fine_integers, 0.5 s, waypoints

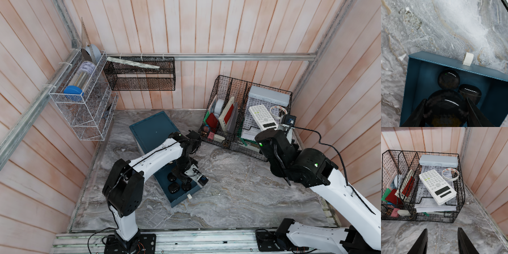R 269 -244 352, 84 -34 -43, -36 -93 2, 38. L 236 74 98, -15 -14 -98, -73 68 2, 48. Camera -111 66 888, 63 -1 -78, -2 -100 0
26918,-24387,35151,24533,-4493,15372,3774,23605,7390,9830,11836,-27014,974,4849

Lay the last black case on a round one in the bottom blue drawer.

26919,-24388,35147,24531,-4493,15371,3808,23211,8243,10379,11885,-26895,1176,4366
